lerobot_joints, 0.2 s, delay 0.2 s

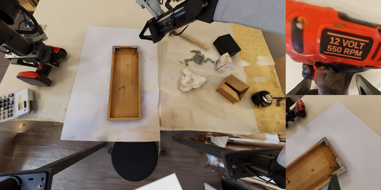R joints 29 138 116 -29 -31 -8, 489 -33 91, 23 72 -66, 78 -54 -31, 0. L joints -5 127 100 -64 0 -4, 420 359 28, -2 0 -100, -2 -100 1, 77. Camera 149 1 414, 29 -6 -96, -7 -100 4
{"right_j1.pos": 28.8, "right_j2.pos": 137.7, "right_j3.pos": 116.3, "right_j4.pos": -28.9, "right_j5.pos": -31.4, "right_j6.pos": -7.8, "right_grip.pos": 0, "left_j1.pos": -5.4, "left_j2.pos": 127.1, "left_j3.pos": 100.4, "left_j4.pos": -64.1, "left_j5.pos": 0.2, "left_j6.pos": -4.1, "left_grip.pos": 84}

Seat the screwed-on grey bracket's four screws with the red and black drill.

{"right_j1.pos": 28.8, "right_j2.pos": 137.7, "right_j3.pos": 116.3, "right_j4.pos": -28.9, "right_j5.pos": -31.4, "right_j6.pos": -7.8, "right_grip.pos": 0, "left_j1.pos": -5.2, "left_j2.pos": 127.2, "left_j3.pos": 99.8, "left_j4.pos": -64.2, "left_j5.pos": 0.3, "left_j6.pos": -3.9, "left_grip.pos": 83}
